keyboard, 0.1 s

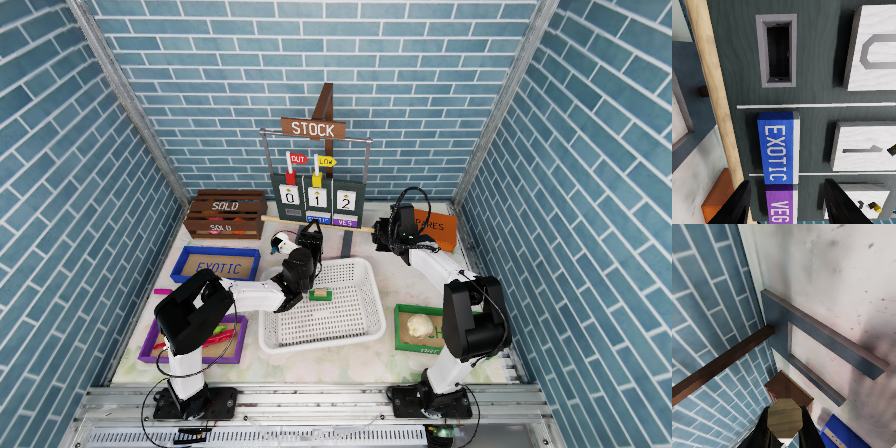R 131 730 587, -33 63 71, -10 72 -69, 18. L -59 675 552, 13 -1 99, 0 -100 -1, 53. Camera 893, 0 76 64, 100 -1 0

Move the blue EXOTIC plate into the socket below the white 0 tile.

R> x18 L> d1 f1 w3
